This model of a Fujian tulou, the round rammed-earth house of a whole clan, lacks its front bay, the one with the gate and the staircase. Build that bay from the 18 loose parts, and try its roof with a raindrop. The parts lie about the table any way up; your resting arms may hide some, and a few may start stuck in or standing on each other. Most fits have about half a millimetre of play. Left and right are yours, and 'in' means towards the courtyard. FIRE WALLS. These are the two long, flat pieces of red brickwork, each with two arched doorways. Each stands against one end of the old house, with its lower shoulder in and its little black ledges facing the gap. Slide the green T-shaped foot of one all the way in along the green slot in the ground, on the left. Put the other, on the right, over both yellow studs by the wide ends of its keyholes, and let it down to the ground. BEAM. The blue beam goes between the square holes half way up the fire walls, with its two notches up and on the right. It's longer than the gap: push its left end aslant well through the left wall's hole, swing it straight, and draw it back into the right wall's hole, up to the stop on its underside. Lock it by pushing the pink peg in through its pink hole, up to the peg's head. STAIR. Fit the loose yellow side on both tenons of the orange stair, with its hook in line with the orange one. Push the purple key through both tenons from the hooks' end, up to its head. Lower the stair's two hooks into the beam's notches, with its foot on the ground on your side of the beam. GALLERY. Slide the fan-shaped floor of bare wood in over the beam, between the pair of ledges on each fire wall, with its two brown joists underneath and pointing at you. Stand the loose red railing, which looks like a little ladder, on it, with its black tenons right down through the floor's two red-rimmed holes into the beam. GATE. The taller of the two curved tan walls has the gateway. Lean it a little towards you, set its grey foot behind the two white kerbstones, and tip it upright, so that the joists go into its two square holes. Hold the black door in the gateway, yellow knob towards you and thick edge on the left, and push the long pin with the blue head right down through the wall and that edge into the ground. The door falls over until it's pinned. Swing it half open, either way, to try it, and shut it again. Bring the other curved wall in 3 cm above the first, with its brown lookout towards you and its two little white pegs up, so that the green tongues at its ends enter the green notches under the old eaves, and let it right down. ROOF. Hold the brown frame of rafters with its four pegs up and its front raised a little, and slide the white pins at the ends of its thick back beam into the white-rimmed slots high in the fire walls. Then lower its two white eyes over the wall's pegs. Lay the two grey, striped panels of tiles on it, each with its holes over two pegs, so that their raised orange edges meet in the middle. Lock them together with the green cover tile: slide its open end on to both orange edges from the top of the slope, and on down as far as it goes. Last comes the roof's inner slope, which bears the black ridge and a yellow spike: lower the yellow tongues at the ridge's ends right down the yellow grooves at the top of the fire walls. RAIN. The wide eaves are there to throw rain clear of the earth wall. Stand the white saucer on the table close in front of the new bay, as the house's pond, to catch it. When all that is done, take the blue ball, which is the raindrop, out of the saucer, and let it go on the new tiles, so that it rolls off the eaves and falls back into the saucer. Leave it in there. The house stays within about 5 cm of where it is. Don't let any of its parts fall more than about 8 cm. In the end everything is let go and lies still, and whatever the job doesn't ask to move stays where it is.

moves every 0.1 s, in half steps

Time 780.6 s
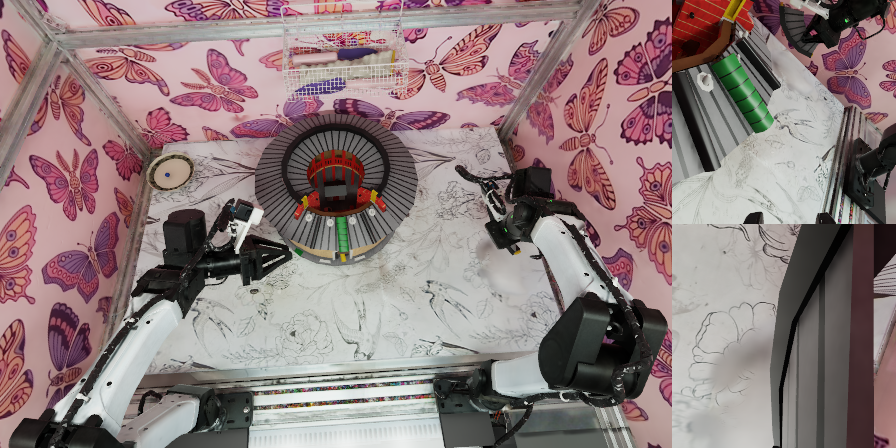C563 R598690339521593529589469535004 L474658314593529524537438431023

R413472482525450524497 L524476402487524500500
R406464482529448526497 L526468403490524498500
R403460485529446526497 L523468410492524499500
R402462487528446528497 L522468414492522499500
R402468487528446528497 L514474439494516498500
